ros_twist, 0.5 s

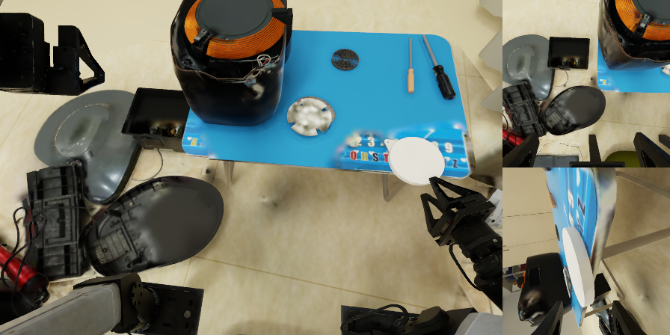R 265 -299 16, 86 35 -36, -35 -8 -93, 49. L 270 275 309, 47 0 -88, 1 -100 0, 95. Camera 62 3 560, 38 10 -92, 10 -99 -6

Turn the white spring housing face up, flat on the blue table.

right_twist: {linear: {x: 0.050, y: 0.017, z: -0.003}, angular: {x: 0.00, y: -0.01, z: 0.01}}
right_gripper: {position: 0.049}
left_twist: {linear: {x: 0.000, y: 0.000, z: 0.000}, angular: {x: 0.00, y: 0.00, z: 0.00}}
left_gripper: {position: 0.095}
